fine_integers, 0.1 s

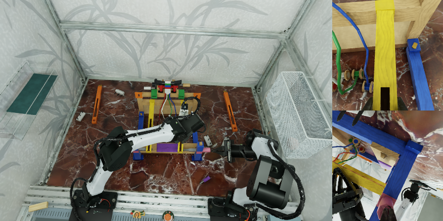R 224 -227 114, 19 84 -50, -90 -6 -43, 0. L 360 -77 117, 71 -3 -70, -5 -100 0, 25. Camera -155 -23 967, 57 3 -82, 6 -100 0
22386,-22661,11350,-17222,12682,4963,0,36040,-7692,11731,28818,-688,12136,2475

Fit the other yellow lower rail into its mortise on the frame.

22404,-22676,11340,-17237,12663,4950,0,36053,-8255,11687,28943,-14,12192,0
